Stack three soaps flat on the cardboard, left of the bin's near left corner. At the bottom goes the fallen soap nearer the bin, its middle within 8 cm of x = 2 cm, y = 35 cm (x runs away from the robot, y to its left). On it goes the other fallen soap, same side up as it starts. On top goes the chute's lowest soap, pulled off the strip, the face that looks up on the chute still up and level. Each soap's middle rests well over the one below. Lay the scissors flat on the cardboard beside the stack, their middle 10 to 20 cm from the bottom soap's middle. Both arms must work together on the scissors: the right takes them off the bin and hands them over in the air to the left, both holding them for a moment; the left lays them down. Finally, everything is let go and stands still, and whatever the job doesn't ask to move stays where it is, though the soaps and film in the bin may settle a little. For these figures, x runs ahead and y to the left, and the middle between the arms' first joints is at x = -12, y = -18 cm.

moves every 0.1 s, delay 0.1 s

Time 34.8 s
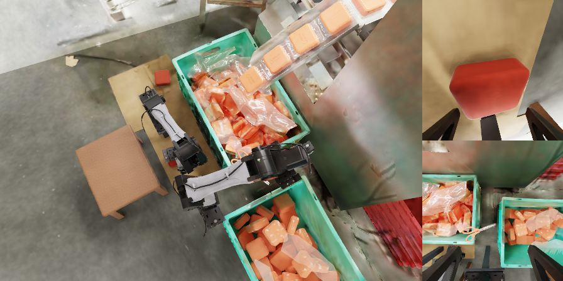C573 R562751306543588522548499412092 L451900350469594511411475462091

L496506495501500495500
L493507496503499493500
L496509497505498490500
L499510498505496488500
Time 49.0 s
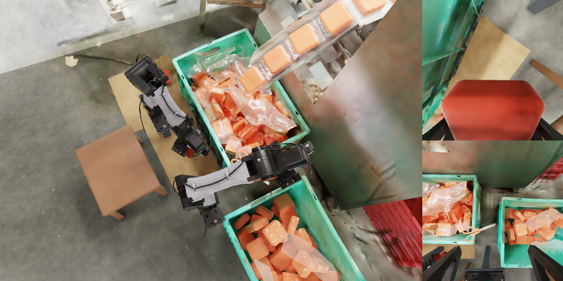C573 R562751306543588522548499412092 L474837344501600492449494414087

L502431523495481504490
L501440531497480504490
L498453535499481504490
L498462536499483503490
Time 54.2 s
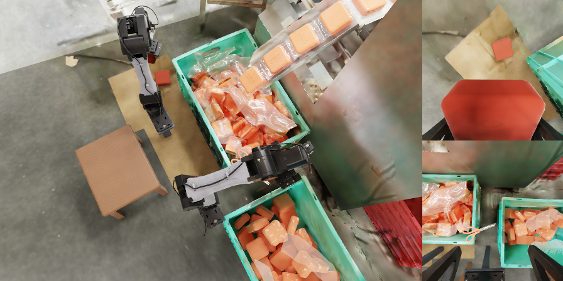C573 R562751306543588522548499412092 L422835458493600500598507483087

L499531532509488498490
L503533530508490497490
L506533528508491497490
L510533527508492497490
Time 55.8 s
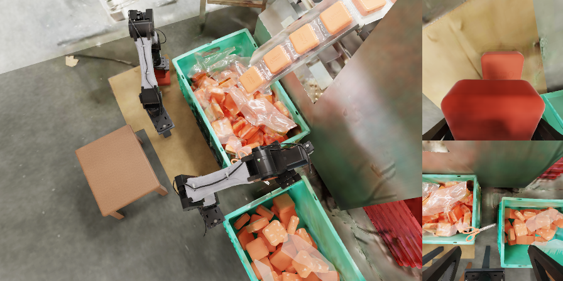C573 R562751306543588522548499412092 L426884461494600494599506509087

L512519517506499494490
L511514518506499494490
L511510518506499494490
L511509517506499494490
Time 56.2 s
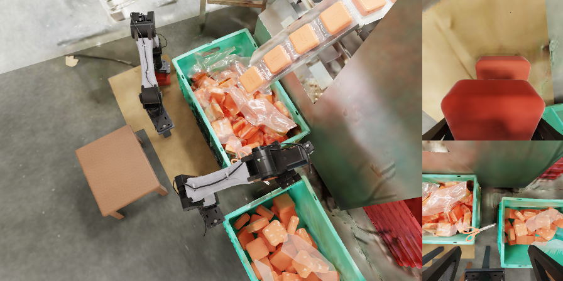C573 R562751306543588522548499412092 L426892461495600494599506510087

L511508514505500494490
L511508513504500494490
L511505513504500494490
L510505513505500494490
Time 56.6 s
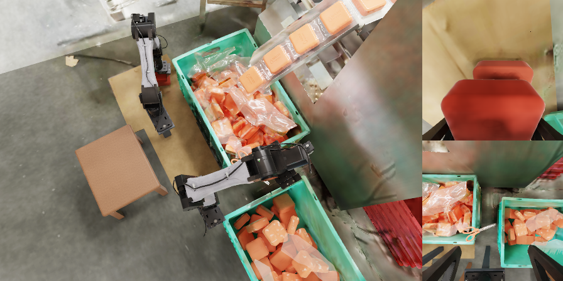C573 R562751306543588522548499412092 L426895462495600494599506510087

L510505513505500494490
L510505513504500494490
L510503513504500494490
L510500513504500494490
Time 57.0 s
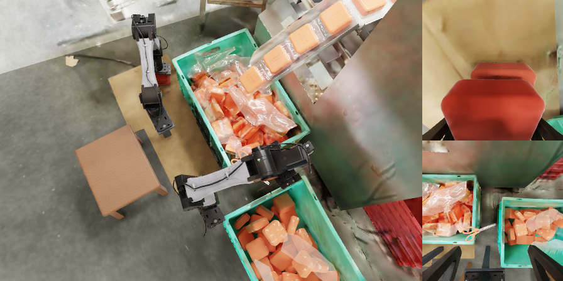C573 R562751306543588522548499412092 L426897462495600495599506510087

L510498512504500494490
L510498512504500494490
L510498512504500494490
L509498511504500495490
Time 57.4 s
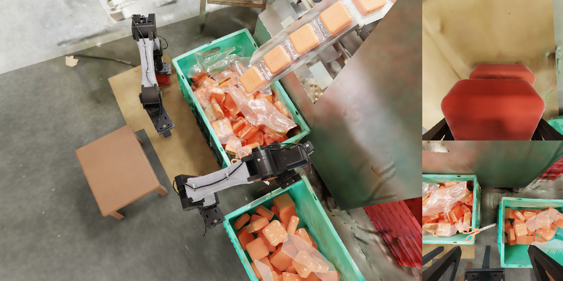C573 R562751306543588522548499412092 L427897463496600495599504510087

L507498509503500496490
L505499505
L502499503
L501499502
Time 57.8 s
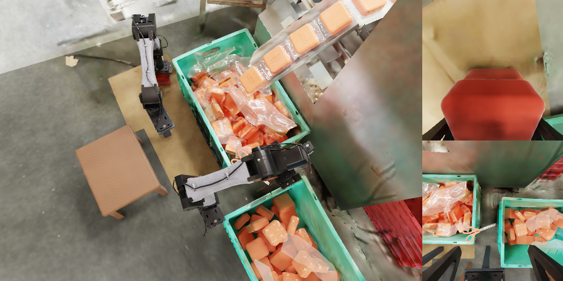C573 R562751306543588522548499412092 L429897465500600498599500510087

L499499502
L499499501
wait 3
L499499500500500501514
L499499500500500501506
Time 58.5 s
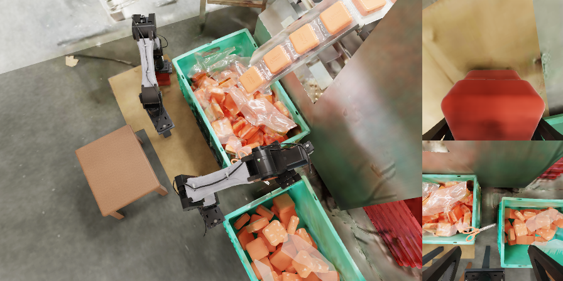C573 R562751306543588522548499412092 L429897465501600498599500510087

L499499500500500501506
hold
hold
hold
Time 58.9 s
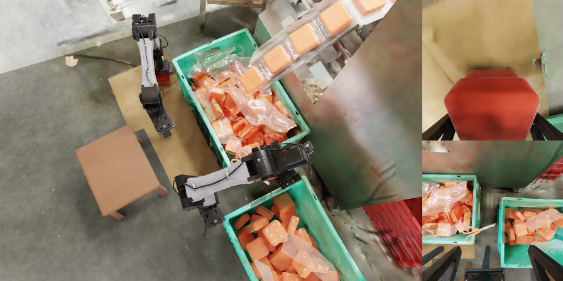C573 R562751306543588522548499412092 L429897465501600498599500510091

L499481500
L499462500
L500445499
L500436499499502500500
L500436493498503500500
L501439482495505500500
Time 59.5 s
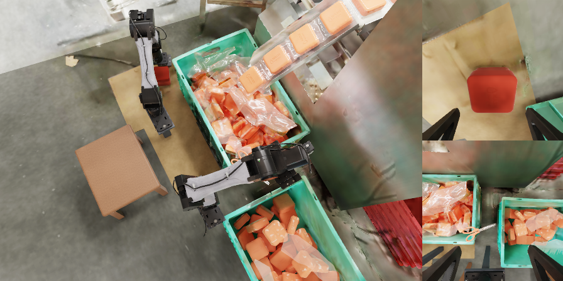C573 R562751306543588522548499412092 L429881470500600504599500510091

L502440475492506500500
L502440474492508500500
L502439475492508499500
L502439474492509499500
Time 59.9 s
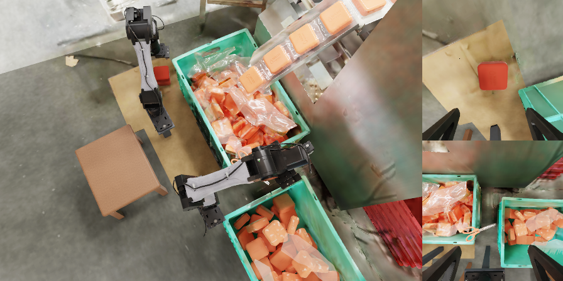C573 R562751306543588522548499412092 L429860470499600506600500507091

L502439472491509499500
L502440471491509500500
L505440471491509499500
L507438473493510499500
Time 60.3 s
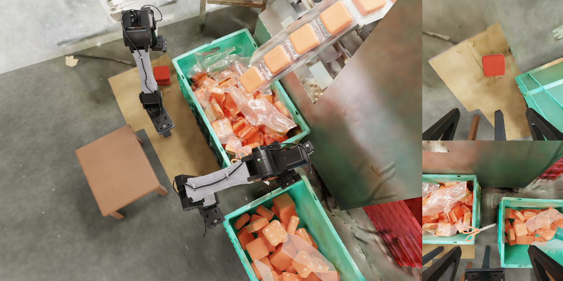C573 R562751306543588522548499412092 L429841467499600505600501500091

L511435474495512499500
L515433471496513498500
L522433465498515497500
L528435460498516496500
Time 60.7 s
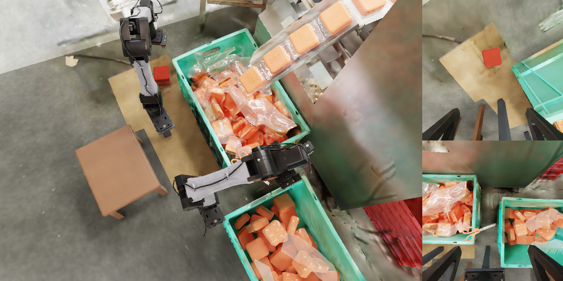C573 R562751306543588522548499412092 L432820463499600506600501491091

L536439454499517494500
L540444451500518493500
L544451448501519492500
L547457445501519492500
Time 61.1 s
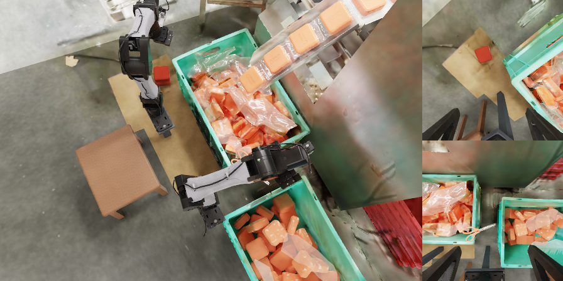C573 R562751306543588522548499412092 L443800453504599513597499474091

L543469448500517492500
L537479453498514493500
L531486457496511494500
L519495468495506496500
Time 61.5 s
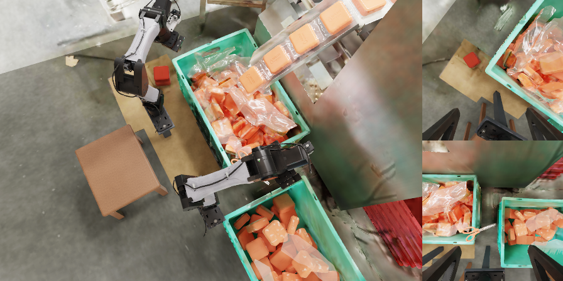C573 R562751306543588522548499412092 L457787441513597519589496455091

L520494469496506495500
L523492469497507494500
L524492469498507494500
L528491468498508494500
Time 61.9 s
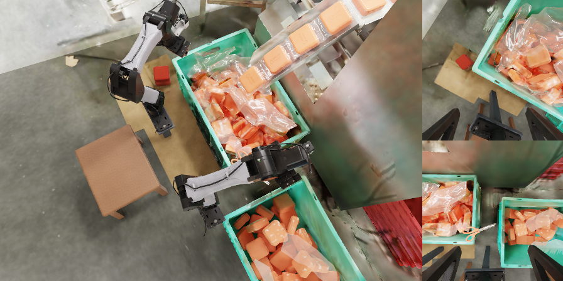C573 R562751306543588522548499412092 L465784433519596519584494447091

L529491469498508494500
L532491468498509493500
L524491476499506494500
L526490478499505493500
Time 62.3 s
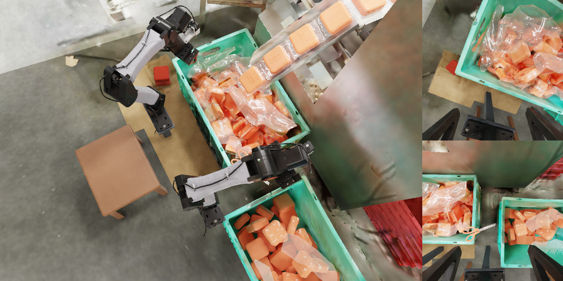C573 R562751306543588522548499412092 L475781424526595517577490436091

L530490478500506492500
L537487477501508491500
L532487484502506490500
L534485489503505489500
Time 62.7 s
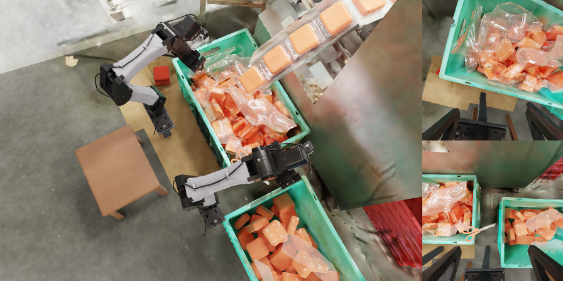C573 R562751306543588522548499412092 L484780415531594512569487429091

L539483490503506487500
L539483490503506488500
L544484490503507487500
L548486491503507487500
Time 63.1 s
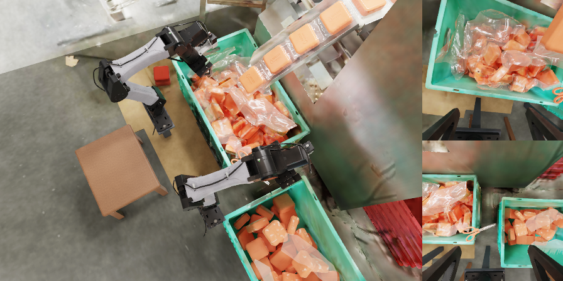C573 R562751306543588522548499412092 L492778410538592511562483423091

L552488490502509486500
L545488494502507487500
L547486494502507486500
L550485491501509486500
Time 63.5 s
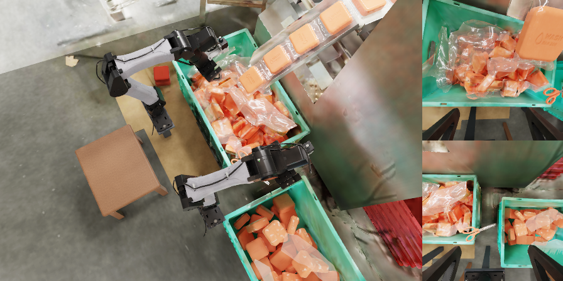C573 R562751306543588522548499412092 L503777405545589508553480418091

L555486488501510485500
L549486491500509486500
L544486492500508486500
L541484493500507487500
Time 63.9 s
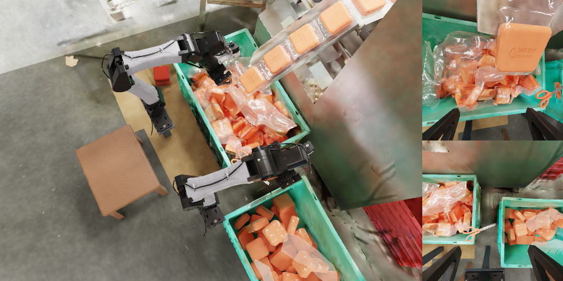C573 R562751306543588522548499412092 L514777401552585503544477413091

L539484492500507487500
L536485493500507488500
L531486495500506489500
L528487496500505490500
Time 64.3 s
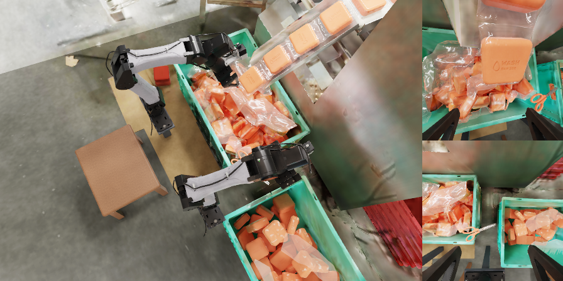C573 R562751306543588522548499412092 L521777399557582500538474411091

L526487497500505491500
L525487497500505491500
L524487497500505491500
L524487496501505491500
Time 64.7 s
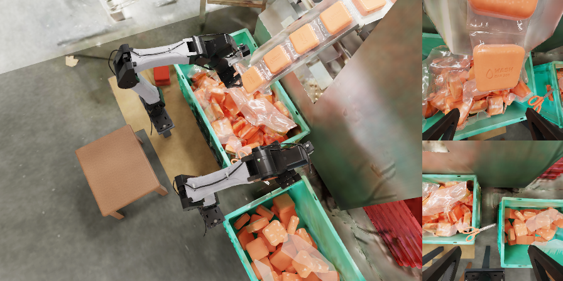C573 R562751306543588522548499412092 L525776398559581498535472411091

L522488496501505492500
L520488498501504493500
L517488500501503493500
L515488500501503493500
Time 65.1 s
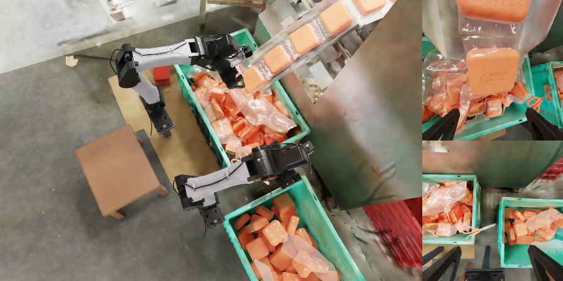C573 R562751306543588522548499412092 L527776397560580497533472410091

L514489500501503493500
L514489500501503494500
L512490500501503495500
L509493500501502496500
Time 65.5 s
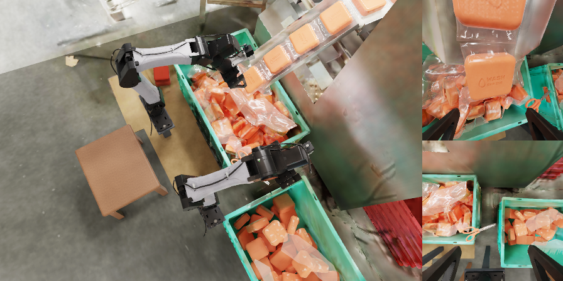C573 R562751306543588522548499412092 L529774397563578496531471410091

L504497500
hold
hold
L499502500
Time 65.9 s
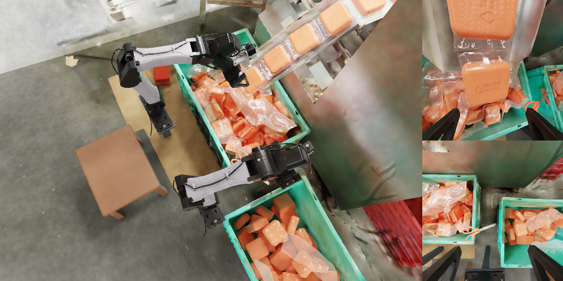C573 R562751306543588522548499412092 L531773397565576496529471409091

L499502500
L499502500
L498502500
L499502500
L499502500
L499502500
L499502500
L505510504498500501500
L512518509497500502500
L517526510497500502500
L517527511
L512519508
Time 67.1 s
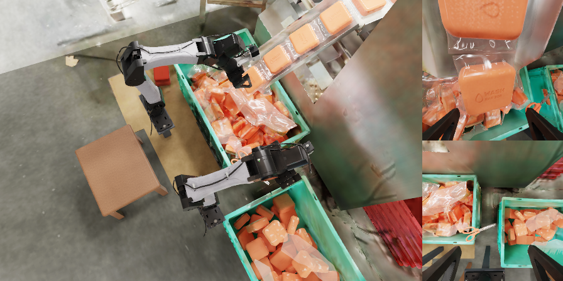C573 R562751306543588522548499412092 L535778398563577494529469409091

L508513504
L506510502
L506510499502498501500
L505512495504496504500
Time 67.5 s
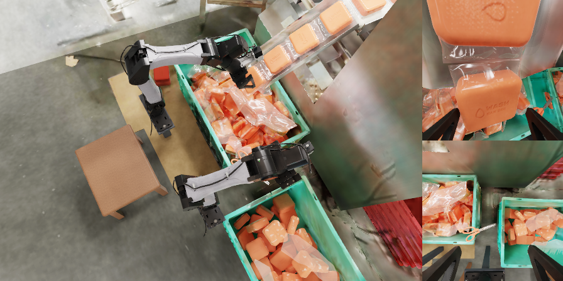C573 R562751306543588522548499412092 L538780399565576494528469409091

L505513497507493506500
L505513499509490507500
L504509501507491505500
L505506503507490505500
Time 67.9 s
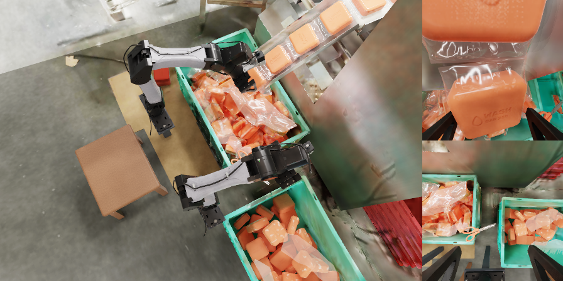C573 R562751306543588522548499412092 L540784397561579502533477408092

L505504504509489505500
L504502505507491505500
L503503506507491505500
L502504507507491505500
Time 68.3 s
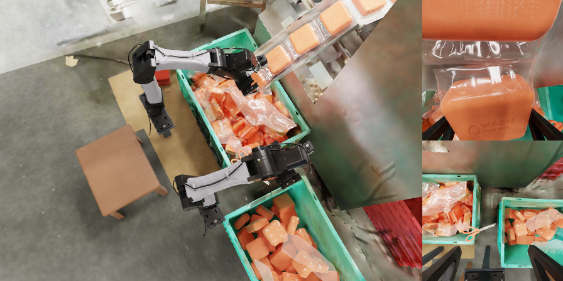C573 R562751306543588522548499412092 L542786397557581512539485409092

L501503506506493504500
L499501505505494503500
L498499505503495502500
L498499505502496502500
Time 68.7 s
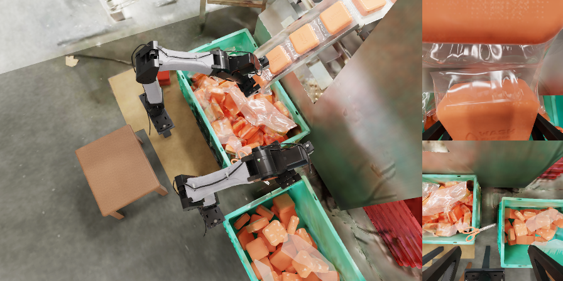C573 R562751306543588522548499412092 L542787398555582517543490410092

L498499505502496502500
L498499504502496502500
L497499504502497502500
L496500503501498502500
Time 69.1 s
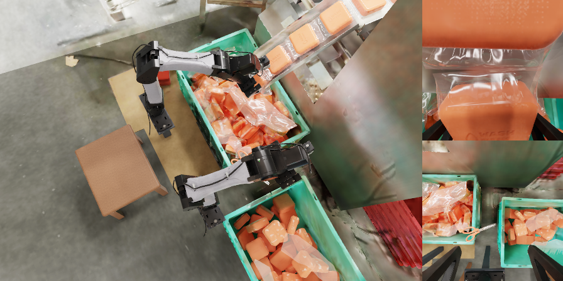C573 R562751306543588522548499412092 L543787398554582519544491411092

L496502503
L497502502
L498502502
L499501502
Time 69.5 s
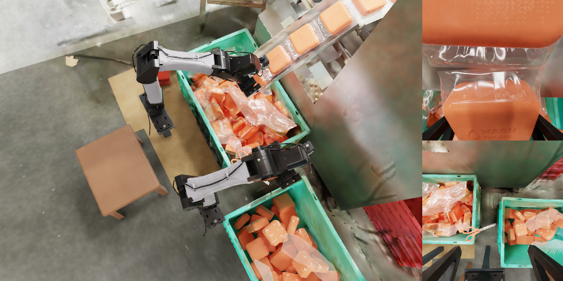C573 R562751306543588522548499412092 L542787398553582520546492411092

hold
hold
R500500500500500500465 L500500500500500500460
R500500500500500500465 L500500499500500500460
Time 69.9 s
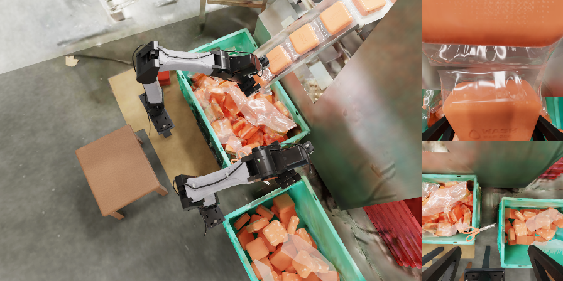C573 R562751306543588522548499412084 L542787399553583520546493411089

R500500500500500500482 L500500500500500500460
L500500500500500500460
L500500500500500500460
hold
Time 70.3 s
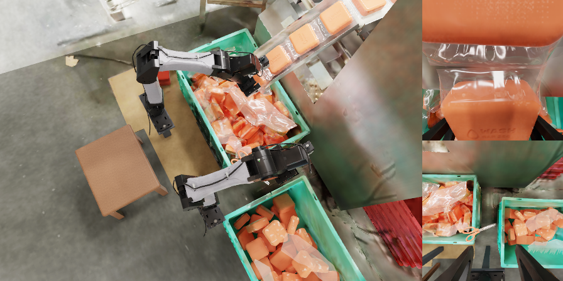C573 R562751306543588522548499412058 L542787398553583520546493411088

L496504497
L491508494
L486512493
L481516491
L477519488
L473522486499501503490
L469519486499499502490
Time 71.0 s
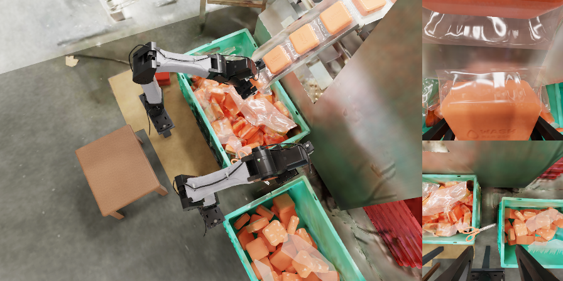C573 R562751306543588522548499412058 L538791396552583521546493411088

L464517486499497501490
L473503490499497497490
L472490496499493497490
L469486501498490498490
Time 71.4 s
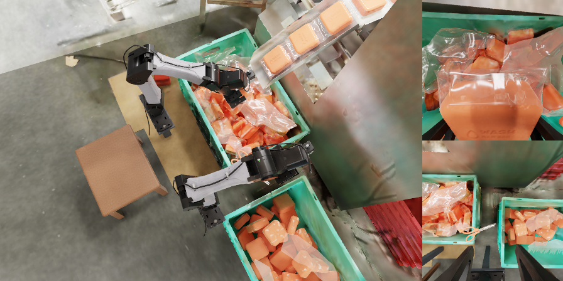C573 R562751306543588522548499412058 L527800391544588519547496412087

L458490501497488502490
L463494501498490503490
L460498504498490505490
L457500508497489506490
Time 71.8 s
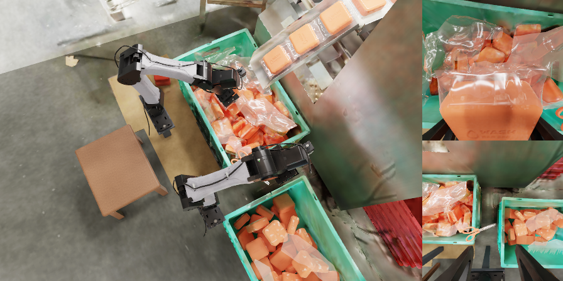C573 R562751306543588522548499412058 L518797391539590520555495417087

L452501511496488507490
L450501516496487507490
L450503520495486507490
L449506520494487508490
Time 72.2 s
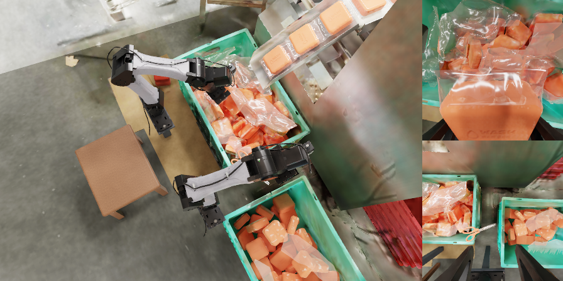C573 R562751306543588522548499412058 L506797395530593522564497424087

L460505512494491506490
L463506512494493505490
L463506515493493504490
L458507520493492505490
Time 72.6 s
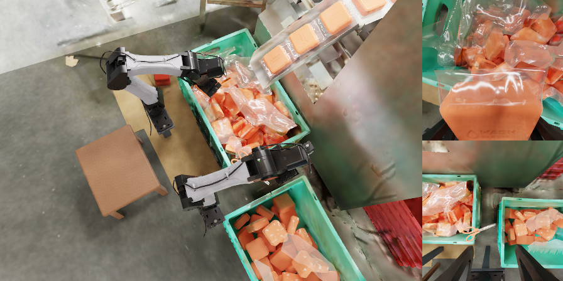C573 R562751306543588522548499412058 L495798402521595522575499433087

L466506513494496504490
R499504500499503502500 L467506510494498504490
R498509501498506503500 L467507512493498504490
R497513501498509505500 L461508518492495504490
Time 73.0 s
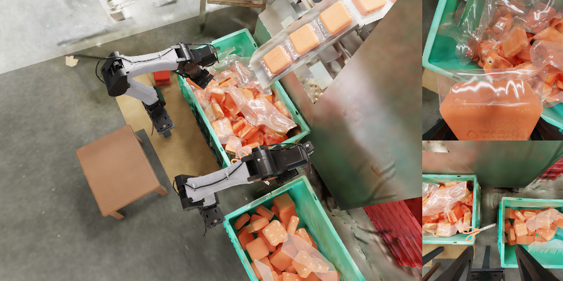C573 R561751306543588522548499412058 L485799410514597520582500442087

R497513500498508505500 L469507510493498503490
R498514498498510506500 L470507508493499502490
R498516498497512507500 L470508510493499502490
R497520499496513508500 L465509516492496502490
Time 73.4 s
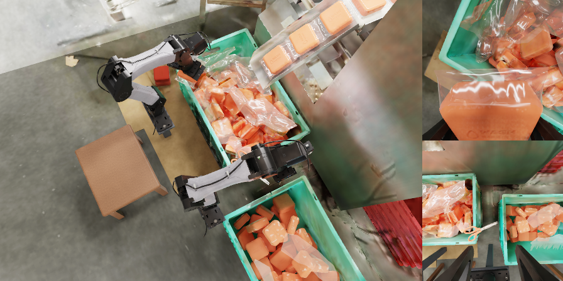C573 R561753307541589519542499409058 L476800418509598517587501451087

R497519499496511508500 L473509509493499502490
R496519497496512508500 L475510508492501502490
R495519496496513509500 L476509511492500501490
R494520496496512509500 L475507515493498500490
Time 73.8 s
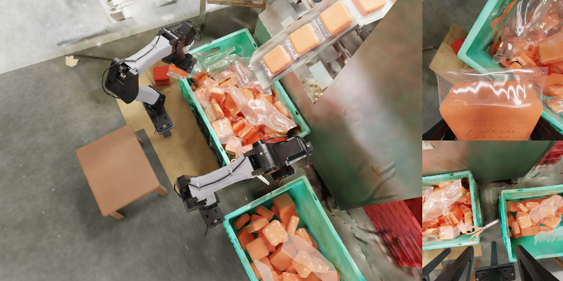C573 R560756308539591514534500406058 L466803425504599513591502459087

R494522497496513510500 L475505519494498499490
R493523496496513511500 L478501524496498498490
R492523497496514511500 L478500529497497497490
R492519496496511509500 L486499522499499496490
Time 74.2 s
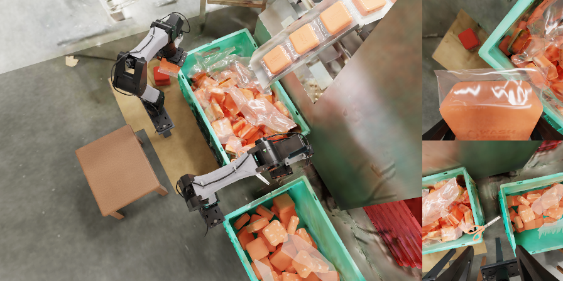C573 R560760308534593510525501403058 L454806432498600505595503468087

R492519496496511509500 L487501522500500496490
R492520495496512510500 L485502526500499496490
R492521496496512510500 L484502529500497496490
R491523496495512511500 L482506532500496496490
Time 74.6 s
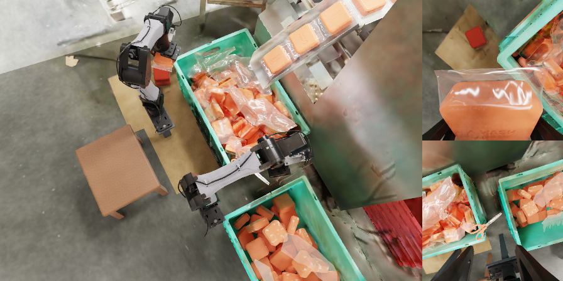C573 R559764309530595507515502401058 L447808439497600501596503473087

R490522496496512511500 L482509532501496496490
R490521496496513511500 L482511532501495496490
R489522495496513512500 L483516531500495496490
R489523496496513512500 L484520531501494496490
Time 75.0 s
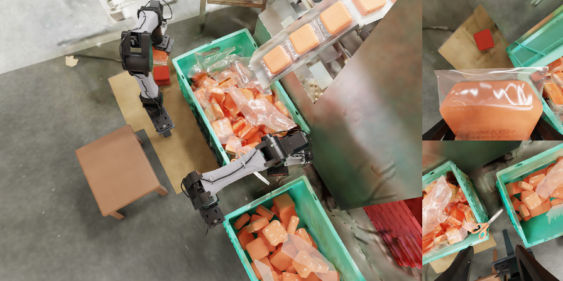C573 R559768309525597504505503400058 L439812449497600498598503481087

R488522496496513512500 L485522529501495496490
R487522497497513512500 L487527526501494496490
R487522497497513512500 L490530524501494497490
R487522498498512512500 L492531523501494497490
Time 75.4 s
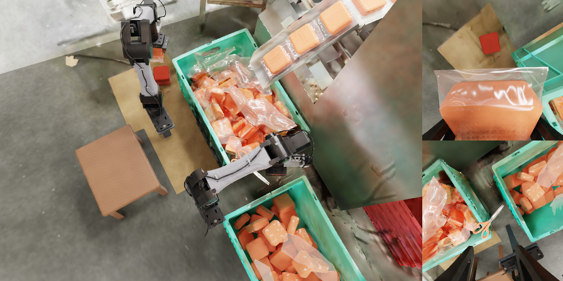C573 R558772309519598501494503400058 L433821456497600495599503489087

R487522499499512513500 L494534519502494497490
R486522500499513513500 L495536517502493497490
R486522500500513513500 L496538515502493497490
R488518499499511511500 L499528511502494497490
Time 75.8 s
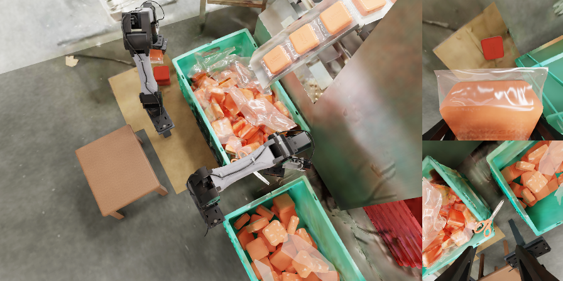C573 R557777310512599500483502401058 L430834460497600492600502494087

R488518499500511511500 L500530509502494497490
R488519500500511511500 L501532508502494497490
R488522500501512512500 L500541507500493497490
R490518500500510510500 L501533503500494497490
